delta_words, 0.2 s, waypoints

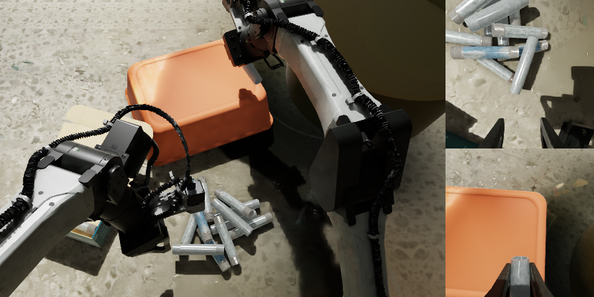R 42 539 563, -25 81 53, 90 -1 44, 20. L -99 608 183, 34 94 -8, 33 -20 -92, 39. Camera 720, 1 86 51, 100 -1 0

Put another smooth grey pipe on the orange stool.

R left 10 down 14 away 11 tipnear 2 cw 4 close 20 L right 21 down 5 away 5 tipaway 6 cw 9 tipright 4
